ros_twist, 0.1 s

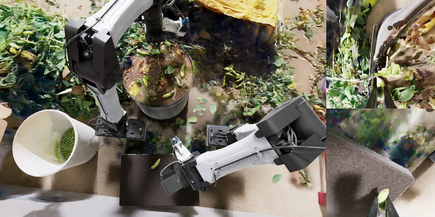R -120 -59 195, 0 0 -100, 58 -82 0, 11. L 322 99 333, -1 1 -100, -99 -16 1, 10. Camera -71 5 927, 22 7 -97, 9 -99 -6

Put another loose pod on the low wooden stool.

right_twist: {linear: {x: 0.006, y: -0.001, z: -0.021}, angular: {x: 0.00, y: 0.00, z: 0.00}}
right_gripper: {position: 0.009}
left_twist: {linear: {x: 0.008, y: 0.001, z: 0.008}, angular: {x: 0.00, y: 0.00, z: 0.00}}
left_gripper: {position: 0.007}
